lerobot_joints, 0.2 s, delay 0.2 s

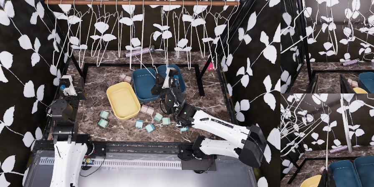R joints 56 64 45 16 38 23, 286 -64 326, 95 30 -6, 26 -90 -36, 3. L joints 4 20 33 -8 2 0, 244 308 342, 100 1 5, 1 -100 0, 36. Camera -170 9 961, 49 1 -87, 3 -100 0
{"right_j1.pos": 56.1, "right_j2.pos": 63.7, "right_j3.pos": 44.8, "right_j4.pos": 15.7, "right_j5.pos": 38.4, "right_j6.pos": 22.9, "right_grip.pos": 3, "left_j1.pos": 3.6, "left_j2.pos": 20.3, "left_j3.pos": 32.9, "left_j4.pos": -8.5, "left_j5.pos": 2.2, "left_j6.pos": -0.5, "left_grip.pos": 38}

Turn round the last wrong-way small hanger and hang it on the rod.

{"right_j1.pos": 44.4, "right_j2.pos": 52.4, "right_j3.pos": 25.0, "right_j4.pos": 29.8, "right_j5.pos": 8.1, "right_j6.pos": 39.2, "right_grip.pos": 0, "left_j1.pos": 11.5, "left_j2.pos": 20.5, "left_j3.pos": 29.3, "left_j4.pos": -3.9, "left_j5.pos": 21.9, "left_j6.pos": -17.5, "left_grip.pos": 38}
